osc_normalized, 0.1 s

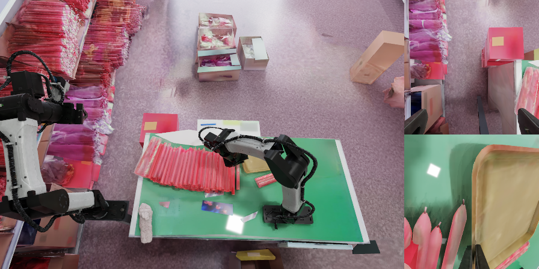R 228 -201 39, 13 -46 -88, 22 -85 48, 4. L 275 437 315, 48 2 -88, 1 -100 -2, 94. Camera -126 -25 967, 46 0 -89, 2 -100 1

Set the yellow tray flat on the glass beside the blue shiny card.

[0.003, -0.003, 0.030, 0.006, 0.002, 0.000, 1.00, 0.000, 0.000, 0.000, 0.000, 0.000, 0.000, -1.00]
